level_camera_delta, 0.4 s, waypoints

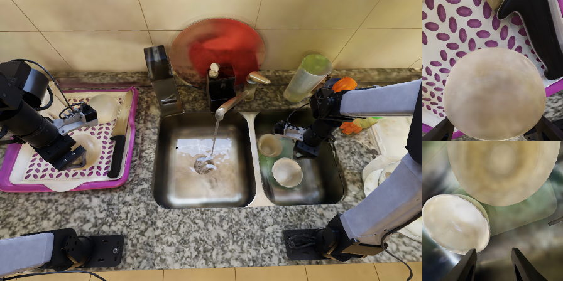R 317 616 236, -7 99 -13, 47 14 87, 41. L -367 465 173, -6 100 -5, 80 2 -60, 90. Camera 710, 1 91 42, 100 -1 0

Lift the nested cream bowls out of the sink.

R499500493497500500499 L500500500500500499481
